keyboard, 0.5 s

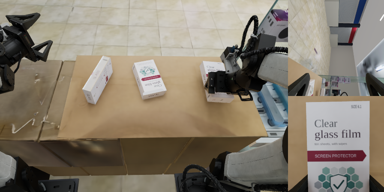R 279 498 371, -7 89 44, 100 8 1, 82. L -305 374 486, 47 2 88, 0 -100 3, 93. Camera 558, 3 84 55, 100 -4 0

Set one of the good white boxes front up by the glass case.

R> d3 f10 l1 x2
